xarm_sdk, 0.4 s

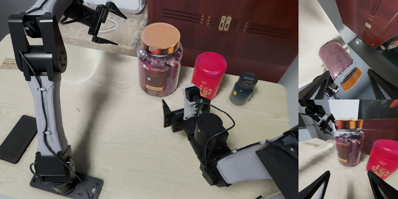R 288 -15 132, 84 52 -13, 53 -85 0, 91. L 492 240 180, 31 -77 -56, 75 -17 64, 92. Camera -125 -28 700, 56 14 -82, 25 -97 0
right.set_servo_cartesian([288.1, -15.2, 131.8, -179.5, -82.3, 31.3])
right.set_gripper_position(840)
left.set_servo_cartesian([492.0, 240.4, 180.3, 131.4, 31.5, 46.5])
left.set_gripper_position(850)

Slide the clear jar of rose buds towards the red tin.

finish()
